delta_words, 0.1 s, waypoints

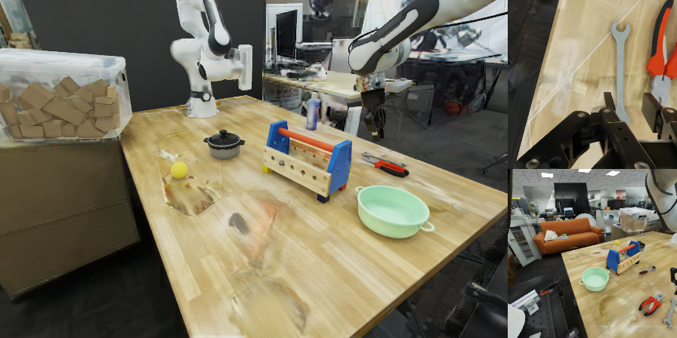R 445 344 838, 25 94 -24, -70 0 -71, 34. Camera 426, -1 49 87, 100 1 0

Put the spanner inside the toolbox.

R down 10 near 5 tipaway 0 close 1
